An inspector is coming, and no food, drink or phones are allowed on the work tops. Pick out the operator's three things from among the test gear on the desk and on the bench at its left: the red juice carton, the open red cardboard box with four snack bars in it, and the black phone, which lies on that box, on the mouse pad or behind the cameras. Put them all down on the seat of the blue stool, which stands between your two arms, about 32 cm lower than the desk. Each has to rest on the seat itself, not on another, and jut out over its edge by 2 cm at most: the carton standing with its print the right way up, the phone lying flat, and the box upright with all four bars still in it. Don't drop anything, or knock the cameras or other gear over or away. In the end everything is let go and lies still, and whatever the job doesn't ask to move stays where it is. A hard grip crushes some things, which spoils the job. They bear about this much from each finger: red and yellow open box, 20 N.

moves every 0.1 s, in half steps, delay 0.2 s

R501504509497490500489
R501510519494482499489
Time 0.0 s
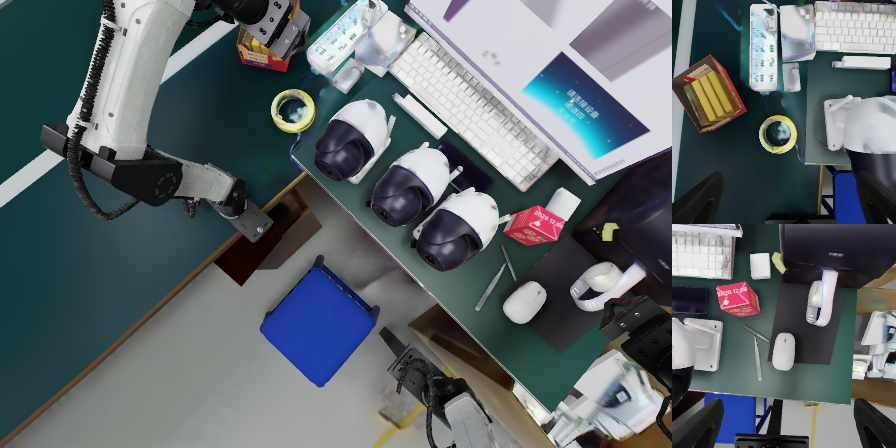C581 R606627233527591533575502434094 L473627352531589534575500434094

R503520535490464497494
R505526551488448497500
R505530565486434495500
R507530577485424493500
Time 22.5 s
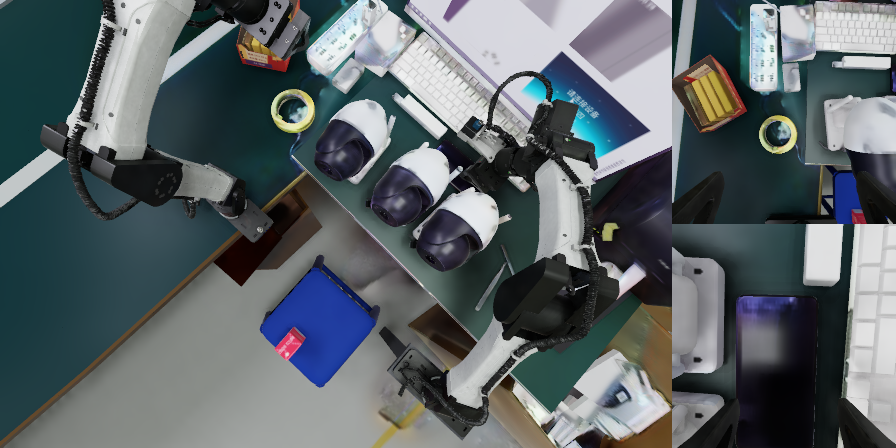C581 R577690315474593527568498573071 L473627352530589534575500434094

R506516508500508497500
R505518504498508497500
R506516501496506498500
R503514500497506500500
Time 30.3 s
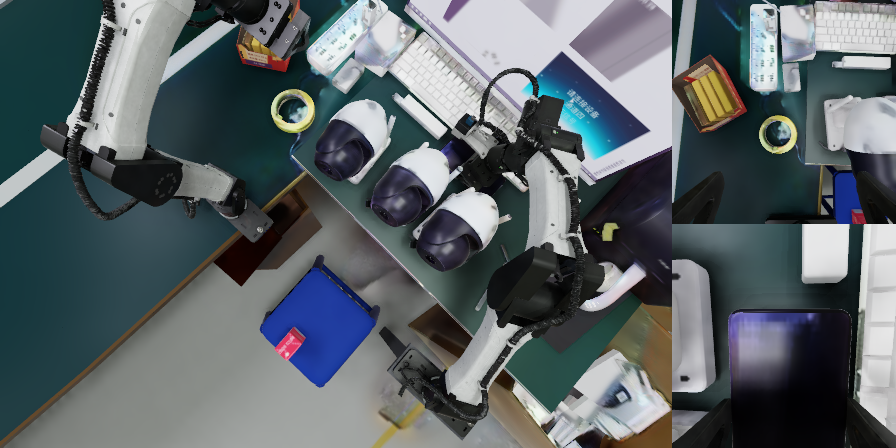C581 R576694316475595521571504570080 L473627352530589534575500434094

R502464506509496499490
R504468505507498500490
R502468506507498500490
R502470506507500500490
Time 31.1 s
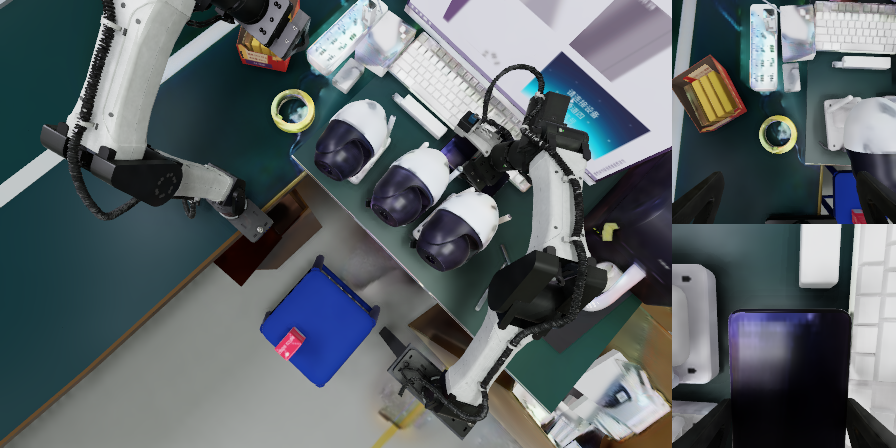C581 R576690316475594523570501572080 L473627352530589534575500434094

R499506498
R499508498
R499508498
R499508498
R499508498
R499508498
R499508498
R500506500
hold
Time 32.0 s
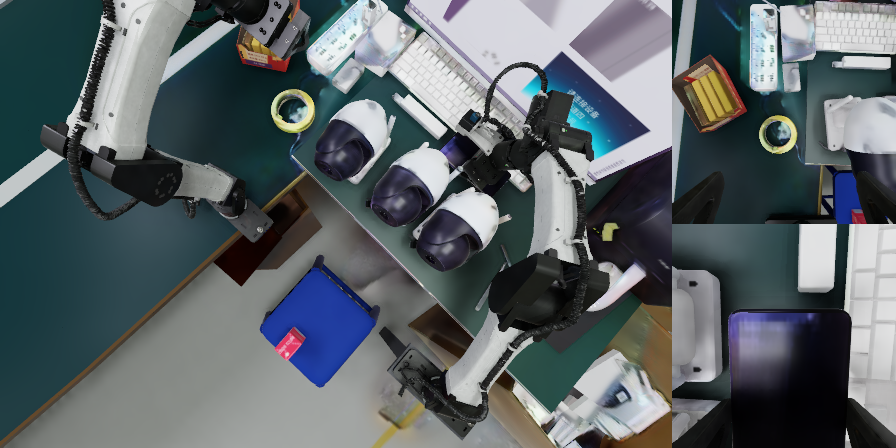C581 R576689316475594524570501572080 L473627352530589535575500434094

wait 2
R509488499
R516476495
R529452492503502500490
R537430490
R541404482508500501490
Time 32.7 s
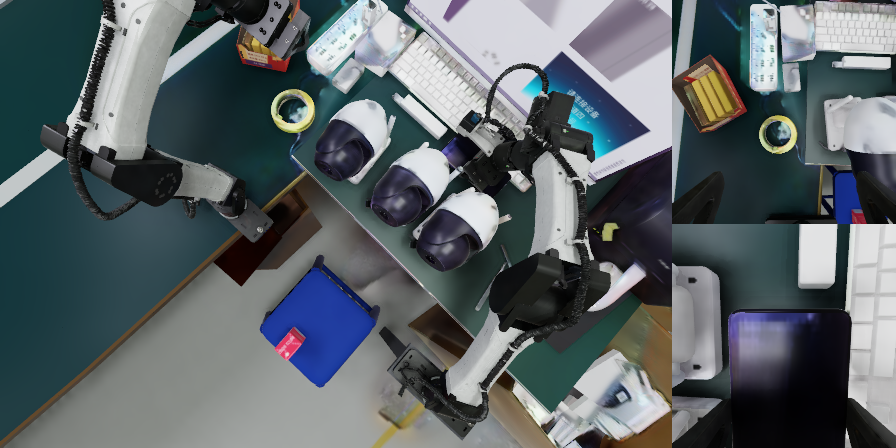C581 R577688316475594523570501571080 L473627352530589535575500434094

R540382473510500500490
R528364457510498500490
R517344445512498499490
R492332431513494498490
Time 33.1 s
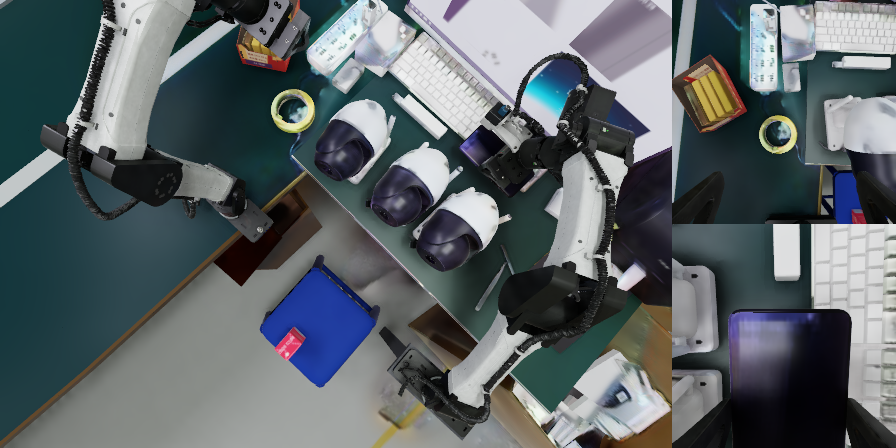C581 R585677314476593528573498569080 L473627352530589535575500434094

R470332418513492498490
R440356400509488496490
R420384390505486494490
R401428377498480494490
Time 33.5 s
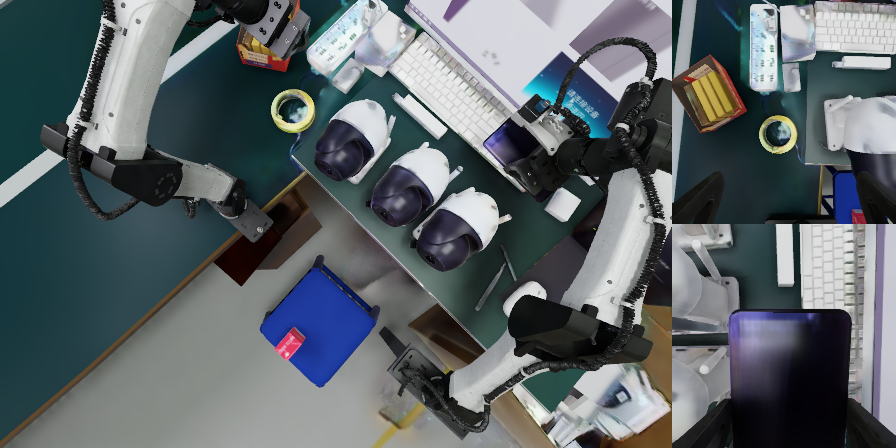C581 R586652306478590537573490568080 L473627352530589535575500434094

R388456381494476492490
R384484384490472490490
R389498388489472488490
R394512389489470485490
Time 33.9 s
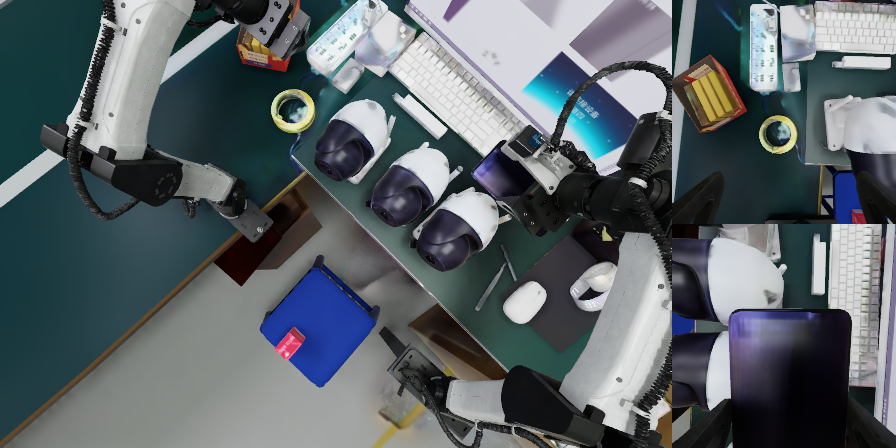C581 R571637286477590537567487573080 L473627352530589535575500434094

R399520388488470484490
R399528388487466482490
R401534391485466483490
R404548392483464483490
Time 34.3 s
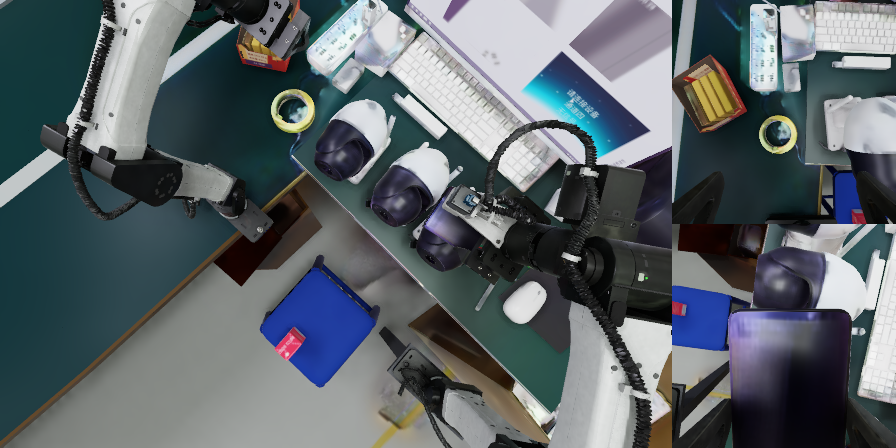C581 R551637267474592529552488584080 L473627352530589535575500434094

R408558394481464484490
R415572396481460484490
R418580404484458485490
R423594415485456486490
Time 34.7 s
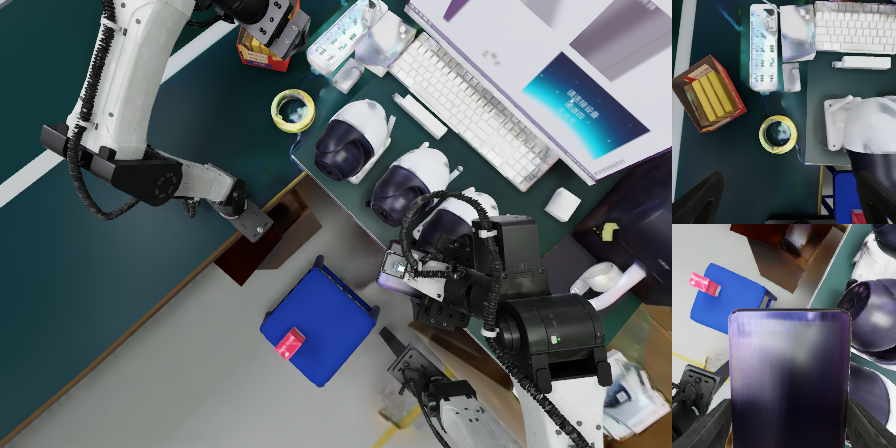C581 R533643249473595516529492595080 L473627352530589535575500434094

R424602429490456490490
R427612444492454493490
R427618451495454496490
R430624455497454500490
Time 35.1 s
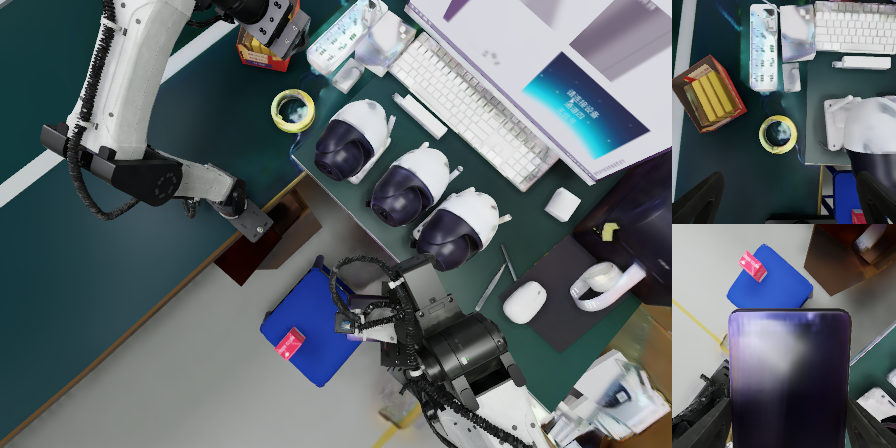C581 R520659231476597496501504600080 L473627352530589535575500434094

R427630454497452502490
R430638455495452504490
R431642453495452506490
R437644454497452510490
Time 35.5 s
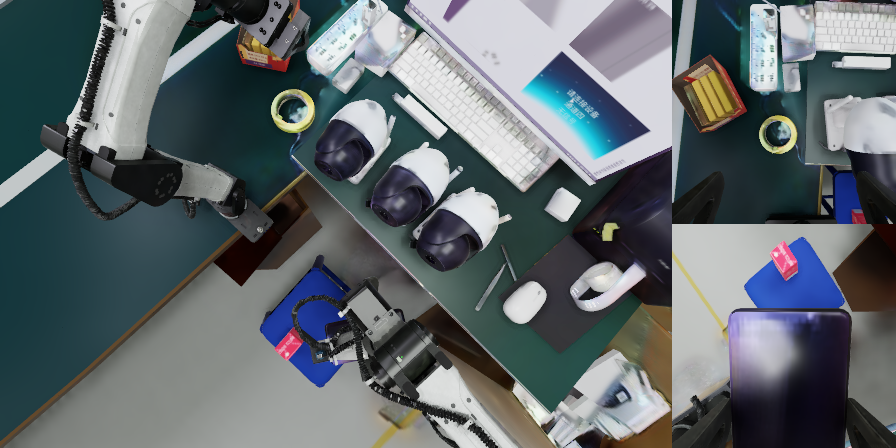C581 R511678220480597485476510597080 L473627352530589535575500434094

R439646453498454511490
R444648454501456514490
R446650453502458516490
R453650455503462518490
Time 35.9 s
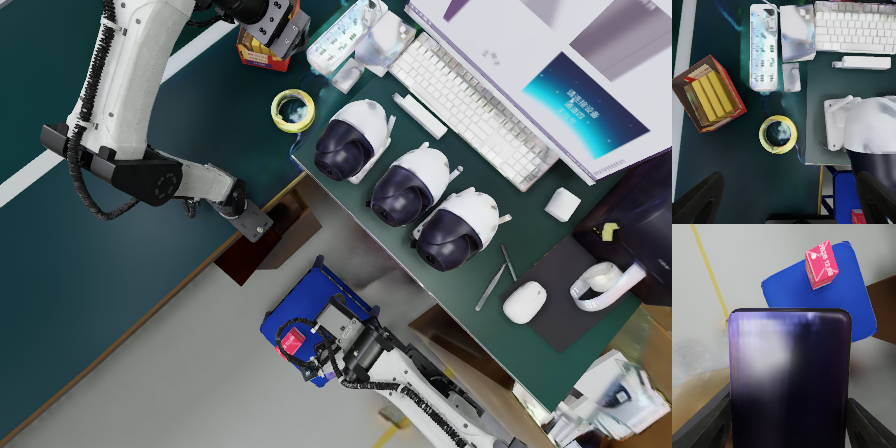C581 R505701210486596476455516588080 L473627352530589535575500434094

R453648460503464518490
R457650465504468519490
R456650467505472521490
R460654472506476522490
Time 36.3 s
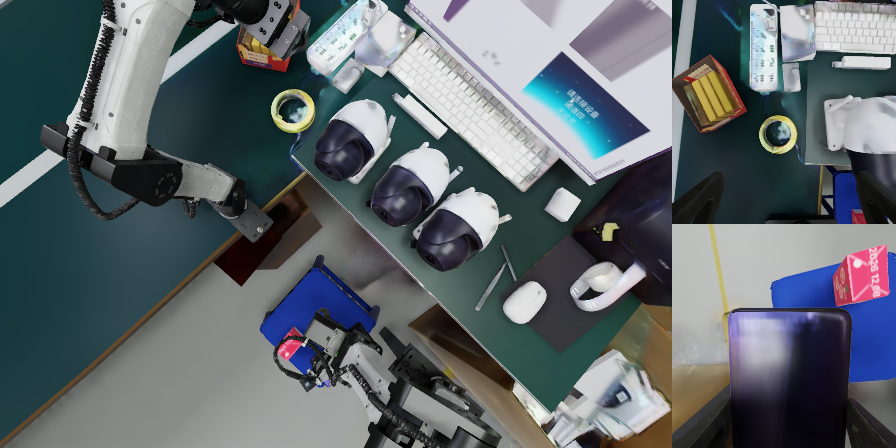C581 R501725201489595471439517578080 L473627352530589535575500434094

R462656475506478522490
R456650487509484526490
R450642497510486527490
R458620501510490525490
